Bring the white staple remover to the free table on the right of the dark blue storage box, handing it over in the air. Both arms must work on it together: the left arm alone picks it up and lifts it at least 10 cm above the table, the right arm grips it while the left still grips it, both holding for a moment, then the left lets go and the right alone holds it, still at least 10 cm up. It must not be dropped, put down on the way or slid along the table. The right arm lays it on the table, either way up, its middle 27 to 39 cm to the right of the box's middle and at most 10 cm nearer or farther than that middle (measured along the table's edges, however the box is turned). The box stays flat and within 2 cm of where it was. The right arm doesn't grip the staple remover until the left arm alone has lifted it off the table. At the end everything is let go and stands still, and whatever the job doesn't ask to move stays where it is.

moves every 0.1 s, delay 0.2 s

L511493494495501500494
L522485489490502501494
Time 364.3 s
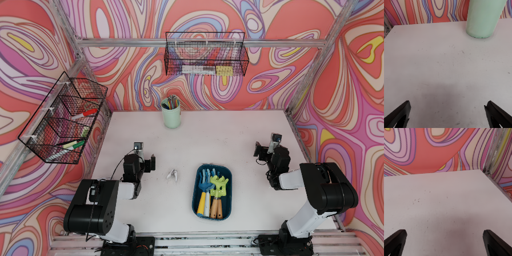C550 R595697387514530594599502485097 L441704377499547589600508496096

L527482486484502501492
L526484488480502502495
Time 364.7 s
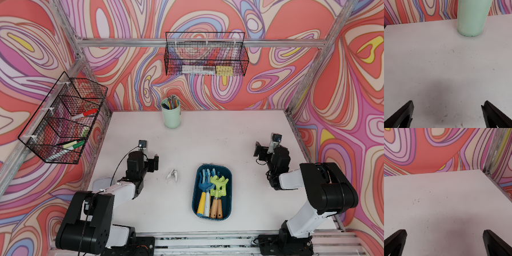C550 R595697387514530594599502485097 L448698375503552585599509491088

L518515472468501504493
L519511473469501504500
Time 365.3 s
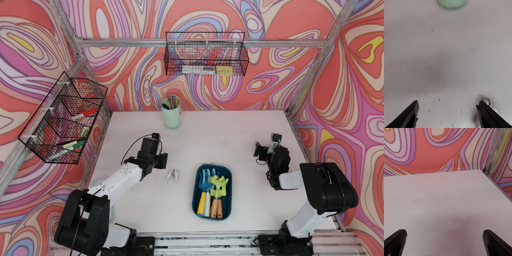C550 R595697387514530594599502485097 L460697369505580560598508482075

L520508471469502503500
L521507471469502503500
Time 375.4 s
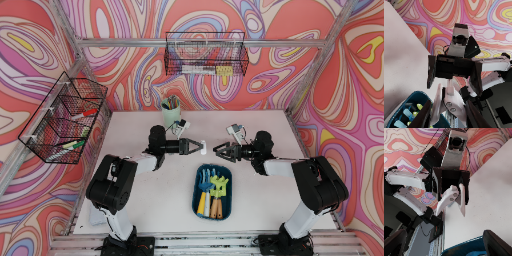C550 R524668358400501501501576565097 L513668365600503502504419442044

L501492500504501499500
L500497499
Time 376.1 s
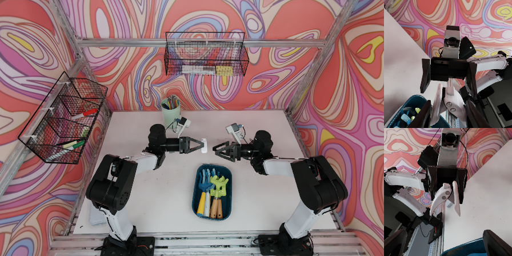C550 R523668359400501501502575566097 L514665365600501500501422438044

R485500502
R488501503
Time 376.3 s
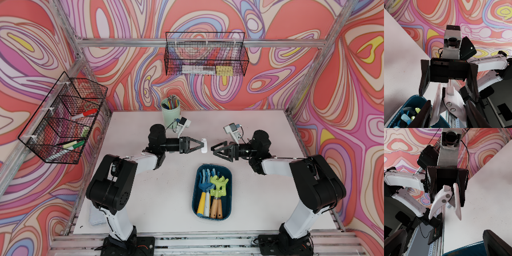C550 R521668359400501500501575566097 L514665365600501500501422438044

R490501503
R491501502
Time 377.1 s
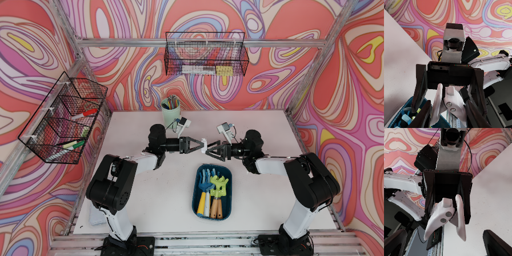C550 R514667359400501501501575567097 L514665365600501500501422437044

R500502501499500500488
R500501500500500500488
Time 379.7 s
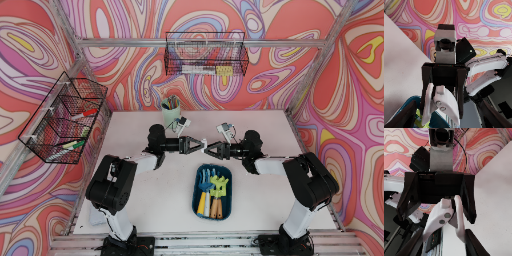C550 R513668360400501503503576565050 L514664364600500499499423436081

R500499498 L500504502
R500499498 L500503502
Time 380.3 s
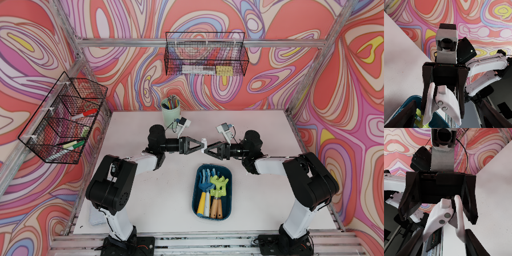C550 R513668360400501502502576565050 L514664364600500499500423437081

hold
hold
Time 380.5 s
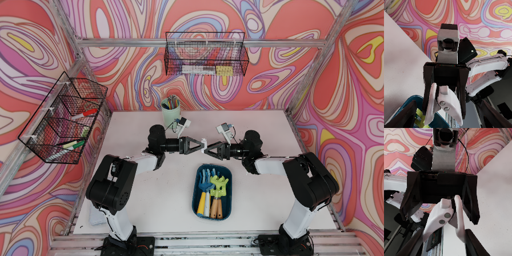C550 R513668360400501502502576565050 L514665364600500500500422437081

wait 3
R515499499
R530498499
R527499498
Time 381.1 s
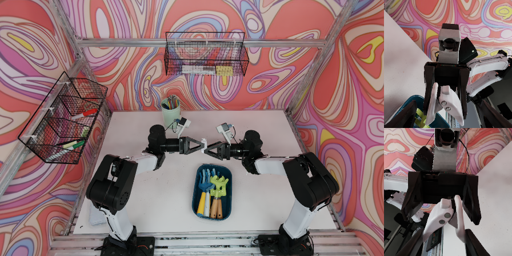C550 R513668360400501502502575566050 L514665364600500500500422437081

R532498497500505497500
R534500492499510495500
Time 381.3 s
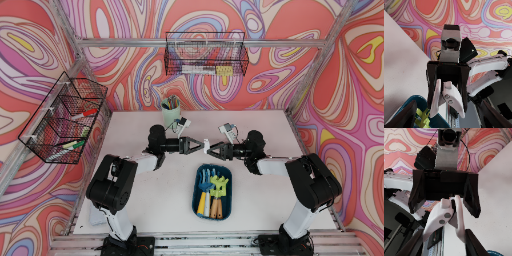C550 R516668359400501501502575566050 L514665364600500500500422437081

R531502491498510494500
R533506493498515492500
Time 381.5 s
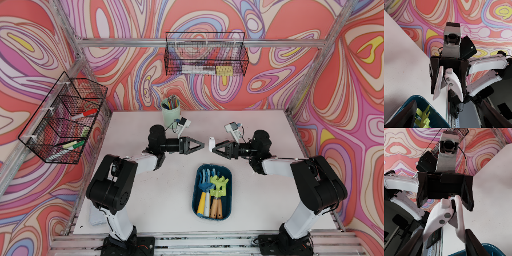C550 R522666360400501504504575566050 L514665364600500500500422437081

R532515494495518489500
R536526491492522485500
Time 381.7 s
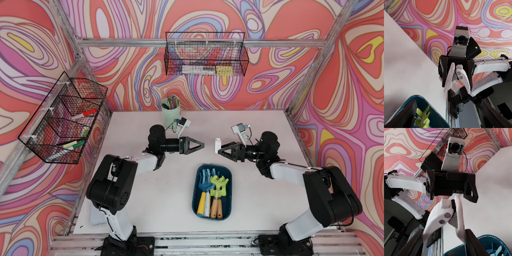C550 R527664356400502509508573567050 L514665364600500500500422437081

R538529492492524483500
R538534493491524481500
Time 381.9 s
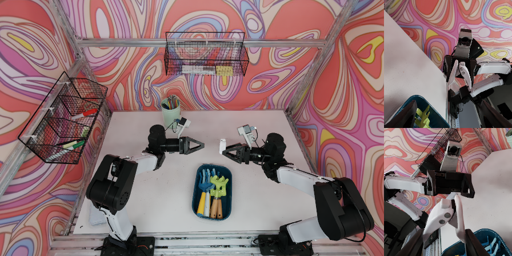C550 R531663355401505516514572568050 L514665364600500500500422437081

R539541492489523479500
R539545491487522478500
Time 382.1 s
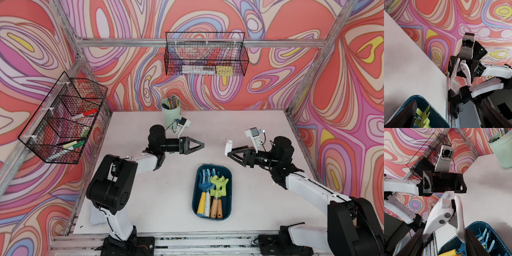C550 R538662352405512530530570565050 L514665364600500500500422437081

R540547489487521477500
R540548487486520475500
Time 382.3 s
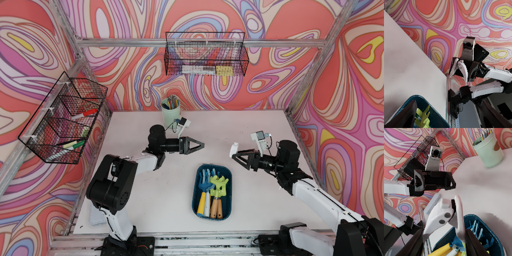C550 R542664351409517538539569561050 L514665364600500500500422437081

R541548486485519474500
R542547485484517474500
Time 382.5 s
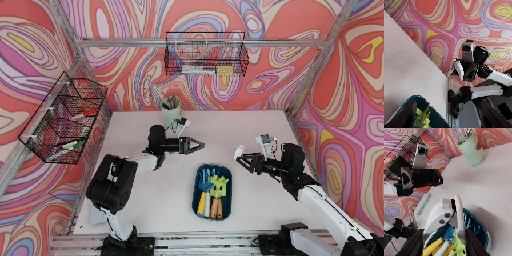C550 R549668349418529549555565553050 L514665364600500500500422437081

R543545484483515473500
R543540483483512473500
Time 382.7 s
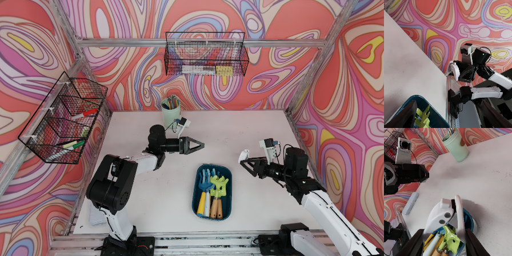C550 R555673347427539555566561544050 L514665364600500500500422437081

R542534482483510473500
R542531481483508473500
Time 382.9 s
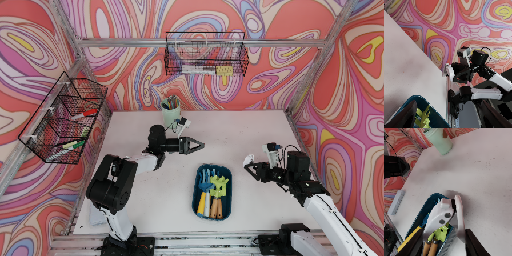C550 R559677346434548558574557537050 L514665364600500500500422437081

R542530479482506473500
R543530478481504473500
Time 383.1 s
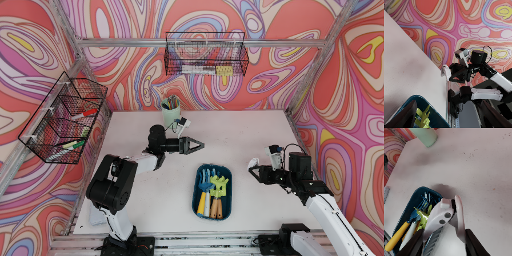C550 R566682344446562557584548526050 L514665364600500500500422437081

R543530477479503474500
R542531476477501475500
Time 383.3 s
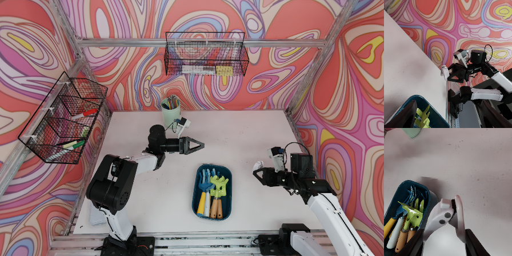C550 R572686341457571555590539520050 L514665364600500500500422437081

R542529475476499476500
R541528474475497478500
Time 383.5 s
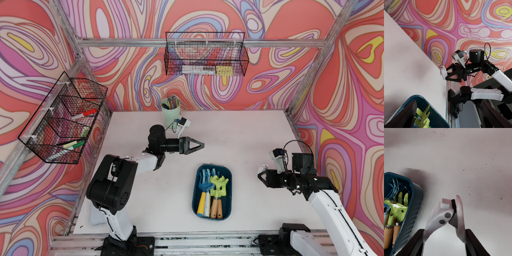C550 R578689339467580550594530515050 L514665364600500500500422437081

R541526474474495479500
R539526474473493481500
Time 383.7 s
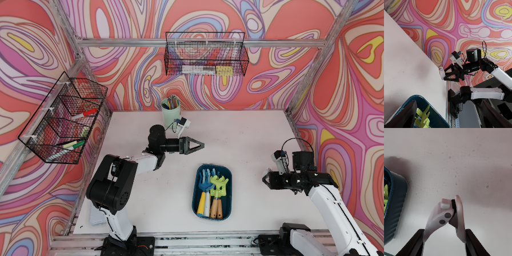C550 R583692337474586543597523512050 L514665364600500500500422437081

R538525473472492483500
R536526473471491485500
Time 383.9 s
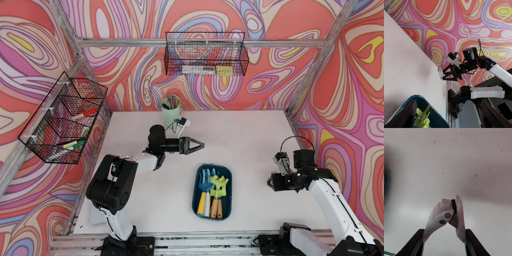C550 R590697335485594531599513510050 L514665364600500500500422437081

R534526473471490487500
R531529475475490490500
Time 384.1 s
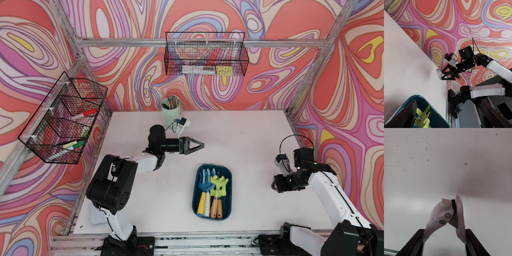C550 R596701332492598520599506512050 L514665364600500500500422437081

R529531475479491493500
R522529479486493495500
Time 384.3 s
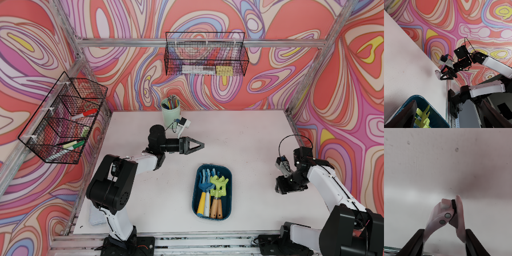C550 R601706330497600508599502514050 L514665364600500500500422437081

R514528481490495497500
R507523484492496499500
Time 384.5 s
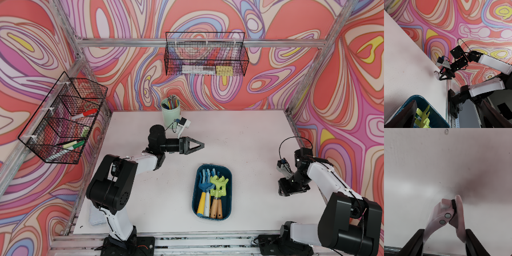C550 R605710329501600501599499517050 L514665364600500500500422437081

R504519487493497500500
R502516488493498501500
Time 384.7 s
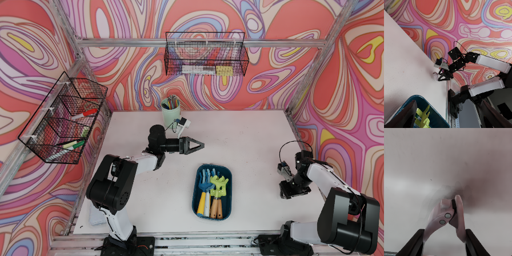C550 R607713327502600499598498519050 L514665364600500500500422437081

R500514487492498501500
R499511486492499501522
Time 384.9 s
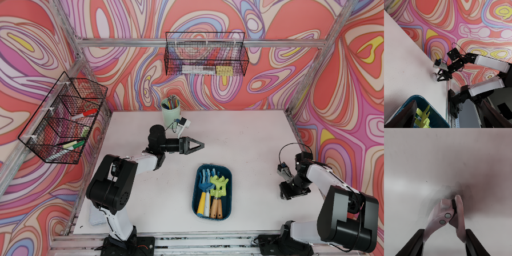C550 R608715327503600500598497520050 L514665364600500500500422437081

R499509485492499501522
R498508484491499502514
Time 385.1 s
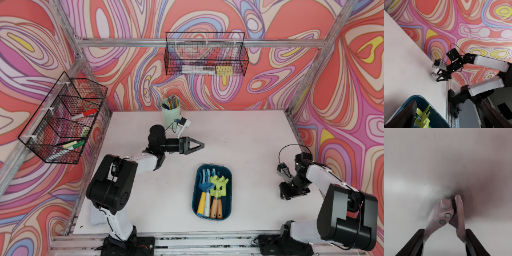C550 R608716328504600500598497520054 L514665364600500500500422437081

R498507483491499502500
R498507482491499502500
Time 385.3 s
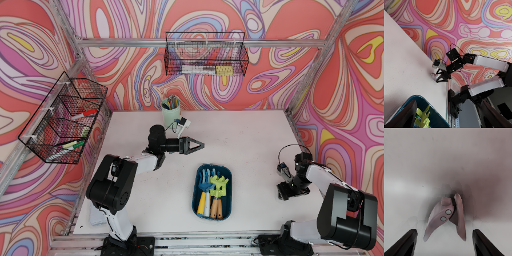C550 R609717328504600501598496520071 L514665364600500500500422437081

R498507482491499502500
R497492483491500502500
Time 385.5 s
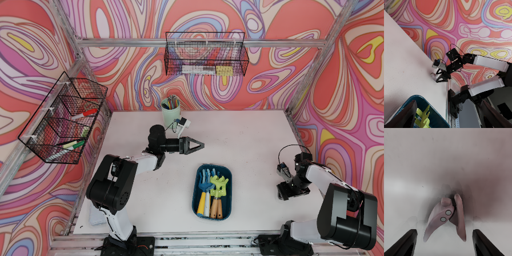C550 R609717328504600501598496520071 L514665364600500500500422437081

R497475487493500502500
R498451492496500501500
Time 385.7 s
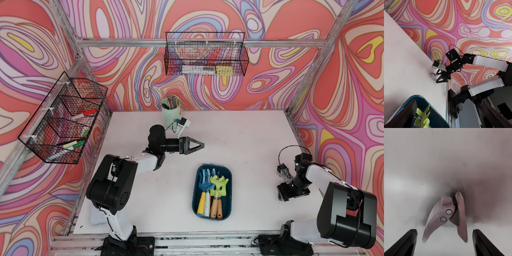C550 R609717327504600499598497520071 L514665364600500500500422437081

R500432498
R499446496
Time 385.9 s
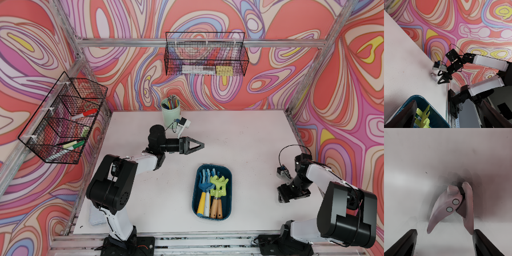C550 R608715325502600493598500521071 L514665364600500500500422437081

R497469490496500501500
R495491484493500502500
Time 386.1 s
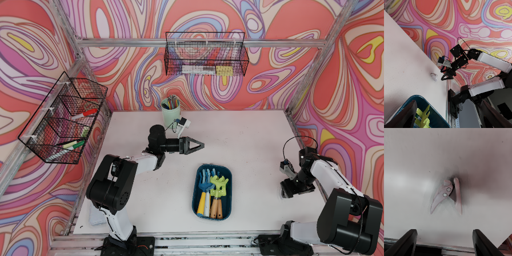C550 R609705327503600497598497521071 L514665364600500500500422437081

R496496488494500502500
R498497494
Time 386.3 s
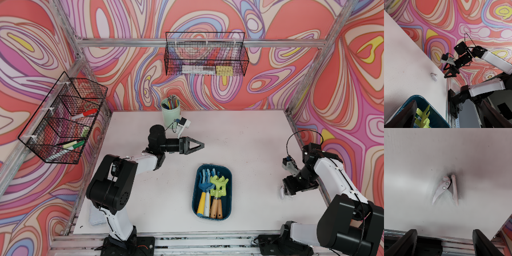C550 R609701326503600496598498521071 L514665364600500500500422437081

R499497497
R500497499
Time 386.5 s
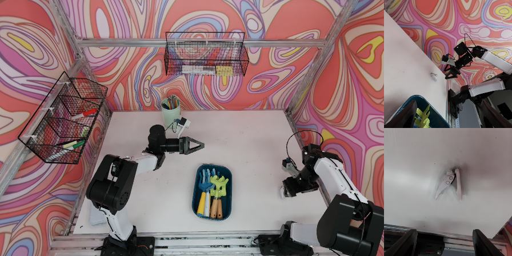C550 R608700325502600494598499521071 L514665364600500500500422437081

R500497501
R501498502
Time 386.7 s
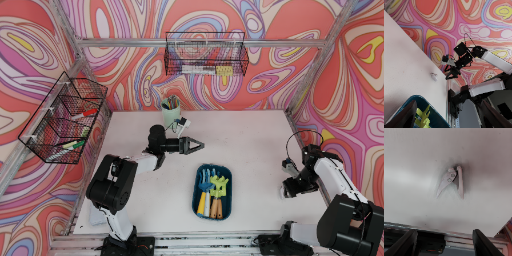C550 R608700324502600492598500521071 L514665364600500500500422437081

hold
hold
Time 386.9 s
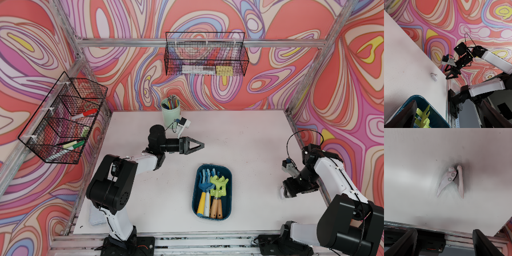C550 R608700324502600492598500521071 L514665364600500500500422437081

hold
hold
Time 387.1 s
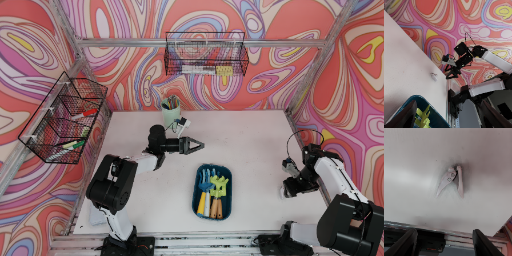C550 R608700324502600492598500521071 L514665364600500500500422437081

hold
hold
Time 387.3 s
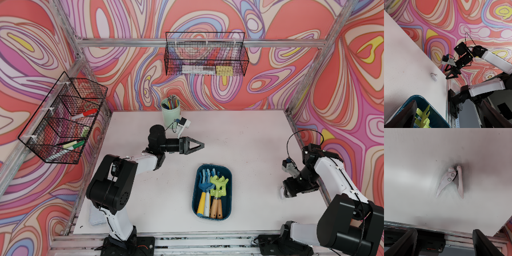C550 R608700324502600492598500521071 L514665364600500500500422437081

hold
hold
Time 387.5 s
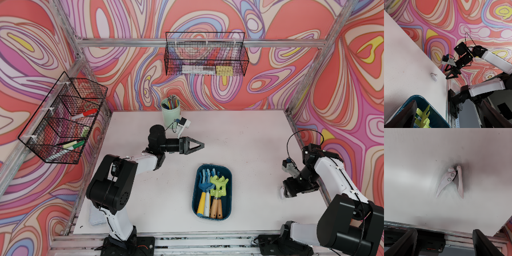C550 R608700324502600492598500521071 L514665364600500500500422437081

hold
hold
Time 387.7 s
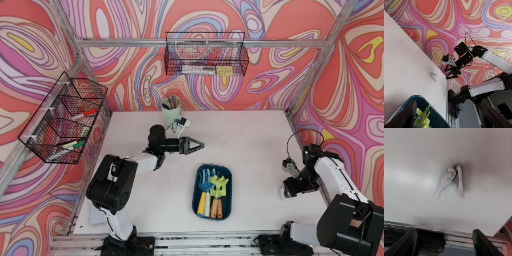C550 R608700324502600492598500521071 L514665364600500500500422437081

hold
hold
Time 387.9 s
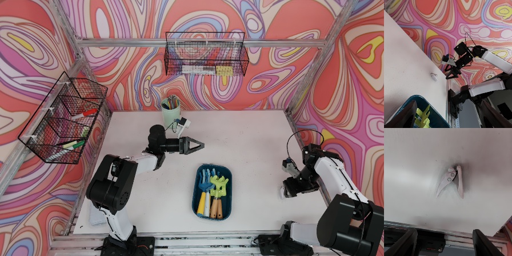C550 R608700324502600492598500521071 L514665364600500500500422437081

hold
hold
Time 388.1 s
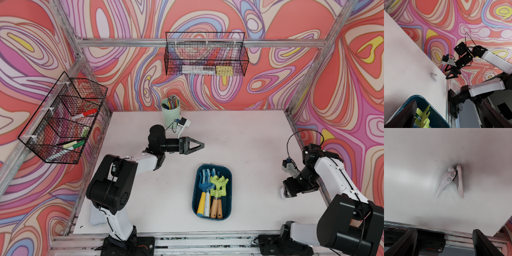C550 R608700324502600492598500521071 L514665364600500500500422437081

done
